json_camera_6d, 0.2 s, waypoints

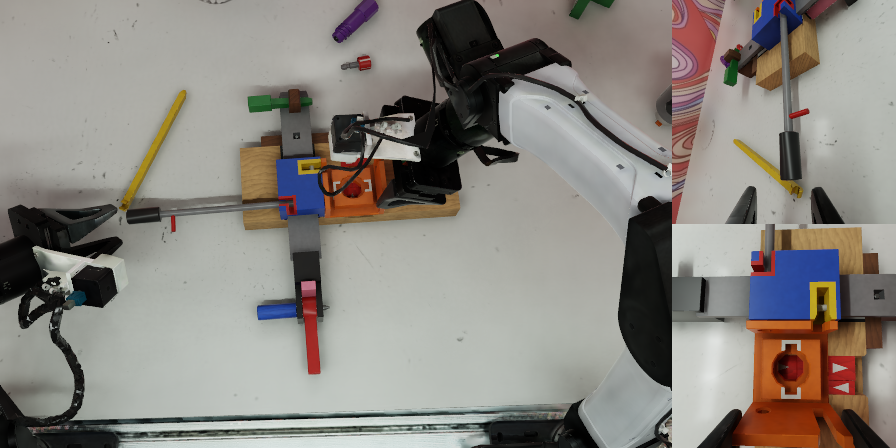R 54 -57 837, -53 32 78, -10 -94 32, 64. L -252 6 808, 68 -36 64, 3 89 46, 32. Camera 854, 4 -31 -95
{"right": {"position": [0.054, -0.057, 0.837], "rotation": [-0.841, -0.087, -0.534, -0.105, -0.942, 0.319], "gripper": 0.064}, "left": {"position": [-0.252, 0.006, 0.808], "rotation": [0.736, 0.290, -0.612, 0.032, 0.888, 0.459], "gripper": 0.032}}

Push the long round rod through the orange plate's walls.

{"right": {"position": [0.054, -0.060, 0.839], "rotation": [-0.839, -0.080, -0.538, -0.103, -0.948, 0.302], "gripper": 0.022}, "left": {"position": [-0.252, 0.006, 0.808], "rotation": [0.736, 0.290, -0.612, 0.032, 0.888, 0.459], "gripper": 0.032}}
